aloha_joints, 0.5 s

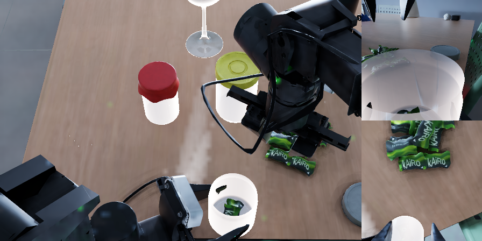R joints 30 124 117 -78 5 61, 386 -95 110, 10 -3 -99, -52 -85 -2, 35. L joints -35 131 37 92 31 3, 318 -21 36, 43 -90 -3, -90 -43 -1, 69. Camera -1 5 705, 58 6 -81, 4 -100 -5
[-0.614, 2.290, 0.649, 1.614, 0.536, 0.048, 0.80, 0.522, 2.168, 2.047, -1.359, 0.080, 1.071, 0.40]

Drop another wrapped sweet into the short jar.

[-0.614, 2.290, 0.649, 1.614, 0.536, 0.048, 0.33, 0.368, 2.247, 2.134, -1.281, 0.149, 0.797, 0.41]
